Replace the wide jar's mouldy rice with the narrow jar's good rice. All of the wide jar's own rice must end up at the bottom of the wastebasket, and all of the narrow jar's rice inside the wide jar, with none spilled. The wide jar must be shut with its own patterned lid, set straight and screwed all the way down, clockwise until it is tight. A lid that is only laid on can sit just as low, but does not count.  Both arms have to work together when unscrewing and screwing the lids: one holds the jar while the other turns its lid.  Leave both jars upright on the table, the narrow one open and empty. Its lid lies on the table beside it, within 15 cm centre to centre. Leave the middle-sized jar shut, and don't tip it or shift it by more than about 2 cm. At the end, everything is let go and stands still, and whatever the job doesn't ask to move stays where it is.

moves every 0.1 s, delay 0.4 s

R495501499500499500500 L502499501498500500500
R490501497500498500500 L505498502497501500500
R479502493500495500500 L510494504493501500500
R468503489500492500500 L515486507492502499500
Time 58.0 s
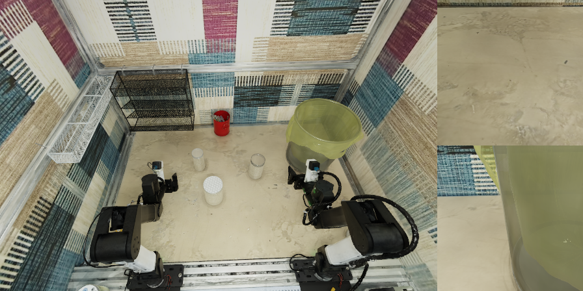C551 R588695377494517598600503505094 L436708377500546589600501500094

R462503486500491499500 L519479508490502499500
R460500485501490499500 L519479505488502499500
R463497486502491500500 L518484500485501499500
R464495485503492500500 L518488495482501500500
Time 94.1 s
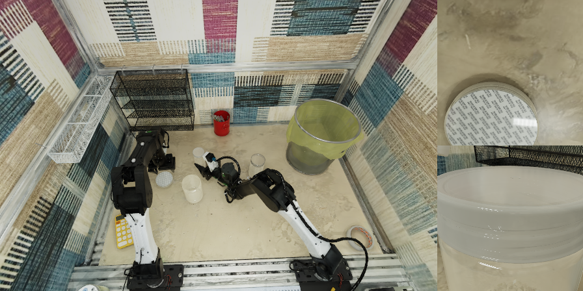C551 R473712399422501562562498578054 L437706381501600504599499511072

R499488499503500499490 L525457502507495497500
R499485499505500499490 L528460502507495497500
R499483499507500498490 L533459504508495496500
R498480499511500497490 L538463507508495496500
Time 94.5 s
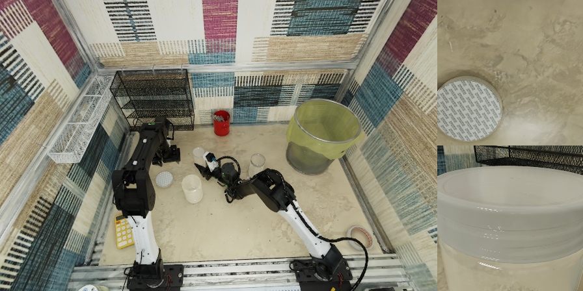C551 R473712399422501562562499578054 L445694384503599511599496514072

R498477500514500497490 L537472508507495497500
R499475501515500497490 L533481507505495497500
R499474501515500498490 L527491507502495498500
R500474502515500499490 L522497506501496499500
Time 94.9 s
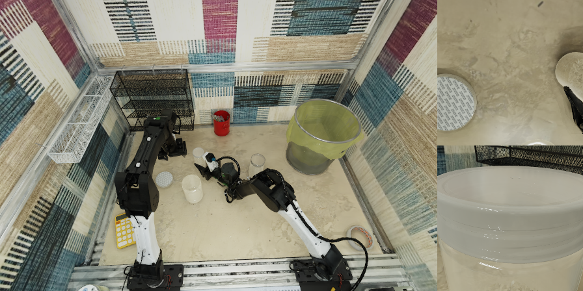C551 R473712399422501562562496578054 L454685386504598517598493516072

R500473503514501500490 L517498505501496499500
R500473503513501501490 L514496503501497500500
R500473503512501501490 L511494504502497500500
R500473503512501502490 L510494505502498501500
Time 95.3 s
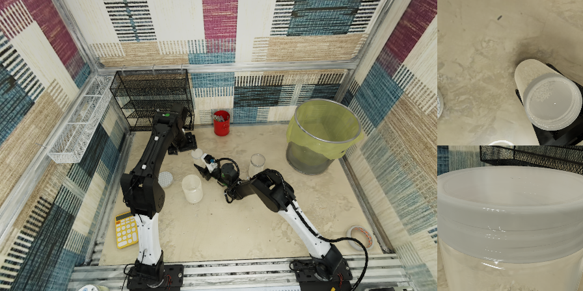C551 R472712399421500561561488578054 L464680389507597522598489518072

R500472503512501503490 L509496504502498501500
R500472503512501503490 L509497504502498501500
R500472503512501503490 L509497503502498501500
R501473503511500503490 L506496504502498501500
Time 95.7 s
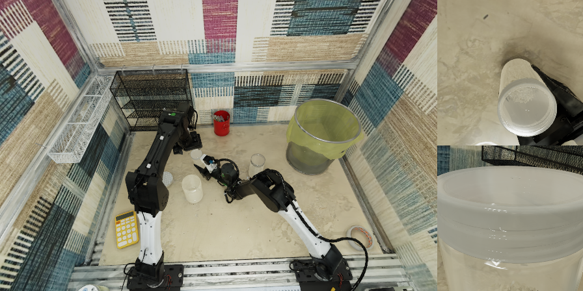C551 R472712399421500561560482578054 L469680389508597522597487520072

R501475502510500504490 L504495504502499501500
R501475502509500504490 L501495503
R501476503508501504490 L500496502
R501478503507501504490 L500497501
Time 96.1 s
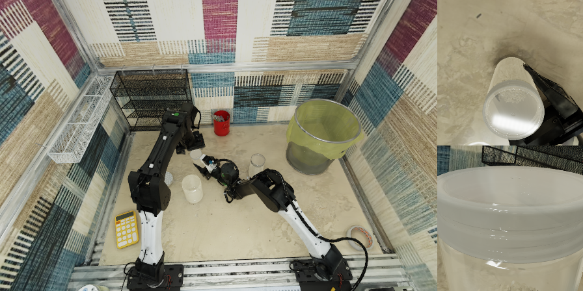C551 R472711399421499561560479577054 L471681390508597523597487521072

R502483503505501503490 L500496502
R502489502503501502490 L500497502
R502493502 L501497501
R502496502
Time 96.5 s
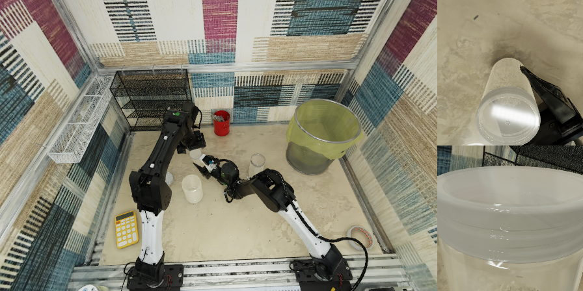C551 R472707399421494561560477576053 L471680390508597523597487521072

R501497502
R501497501
R501497501
R501497501
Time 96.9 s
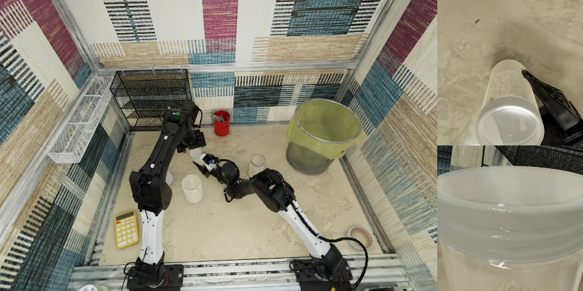C551 R472705399421492561561475576053 L472679390507597524597488521072

R500497501
R500497500
R500497500
R500497500
R500498500
R500497500
R500498500
R500498500
R500498500 L500511502
R500498500 L500520505
L500524506
L501519507
L502511509503500499500
R500502500 L501509508503500499500
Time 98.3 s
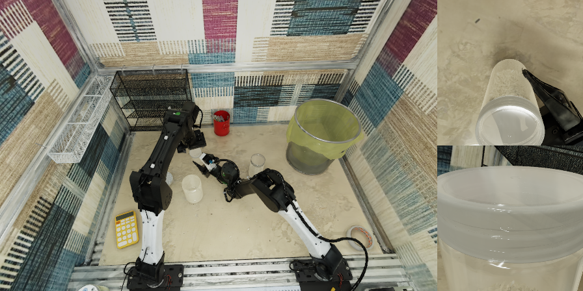C551 R472705399421491561561475576053 L472682390506597523597489521072

L501507508503500499500
L501508507
L500505505
L500505503
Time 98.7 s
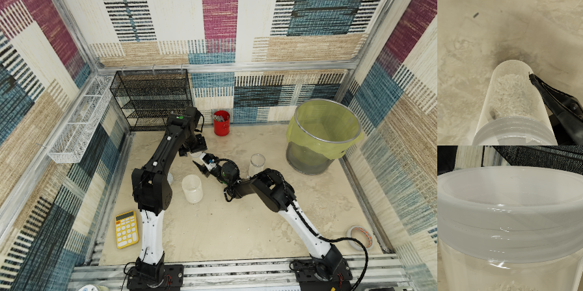C551 R472704399421491561561475575053 L472687392506597522597489521072

L499505502
L499505501
L499505501
L499505501
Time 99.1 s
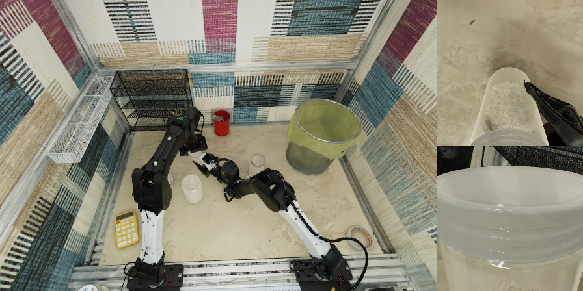C551 R472704399421491561561475576053 L472688393507597524597488521072

L500505500500500500460
L500503500500500500460
L501500500501500500460
L500499500500500499460
